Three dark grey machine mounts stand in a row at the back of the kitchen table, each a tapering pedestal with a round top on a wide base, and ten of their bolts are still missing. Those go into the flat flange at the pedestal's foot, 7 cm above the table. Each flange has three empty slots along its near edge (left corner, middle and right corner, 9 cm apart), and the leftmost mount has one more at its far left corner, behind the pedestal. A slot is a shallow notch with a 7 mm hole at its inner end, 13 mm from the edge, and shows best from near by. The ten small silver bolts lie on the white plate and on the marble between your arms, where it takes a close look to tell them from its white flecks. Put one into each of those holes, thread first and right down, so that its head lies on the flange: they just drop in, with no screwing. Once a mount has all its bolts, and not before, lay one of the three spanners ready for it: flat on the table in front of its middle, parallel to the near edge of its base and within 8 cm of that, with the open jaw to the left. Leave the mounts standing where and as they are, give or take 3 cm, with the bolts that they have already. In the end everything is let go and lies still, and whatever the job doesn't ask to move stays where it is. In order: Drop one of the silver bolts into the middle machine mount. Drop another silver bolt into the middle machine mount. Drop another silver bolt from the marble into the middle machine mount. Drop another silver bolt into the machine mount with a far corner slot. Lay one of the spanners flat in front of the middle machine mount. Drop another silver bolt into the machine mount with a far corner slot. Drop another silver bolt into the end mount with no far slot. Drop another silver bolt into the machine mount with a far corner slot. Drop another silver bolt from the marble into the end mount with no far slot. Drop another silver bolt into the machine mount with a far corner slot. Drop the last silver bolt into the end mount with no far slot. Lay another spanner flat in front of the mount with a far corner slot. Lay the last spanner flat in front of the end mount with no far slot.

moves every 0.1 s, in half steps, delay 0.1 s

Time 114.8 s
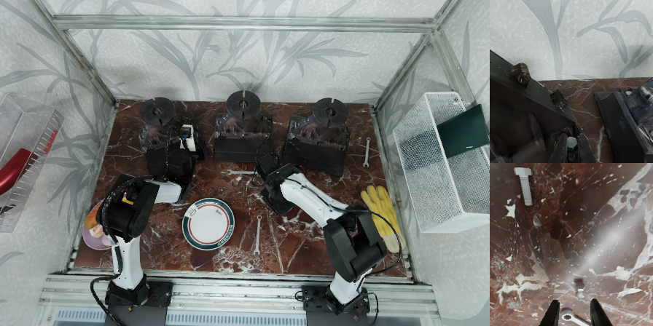C565 R521726310501600498562498422027 L447710377507517598600499493010

R500496498 L500468506508500497491
L500480502
R498496504 L498486500
R498498504 L500490498
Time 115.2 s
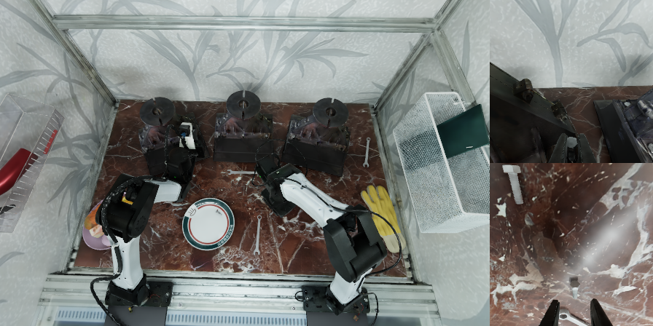C565 R521726309501600497562497422027 L447707378507513599600498493010

R498498504 L500496498
R498498504
R500498504 L500508498
R500498504 L500508498
